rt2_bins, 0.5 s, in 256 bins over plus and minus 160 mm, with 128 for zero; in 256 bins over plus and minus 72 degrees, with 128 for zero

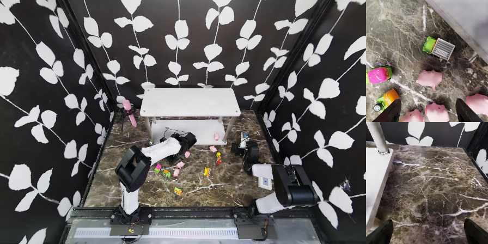R 385 -312 80, 88 -10 -46, -7 -99 8, 92. L 291 112 75, 23 26 -94, 73 -69 -1, 70. Camera -110 60 906, 63 -1 -78, 0 -100 1

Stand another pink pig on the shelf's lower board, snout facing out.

0 128 128 128 128 128 128 0 135 136 93 128 127 127 63
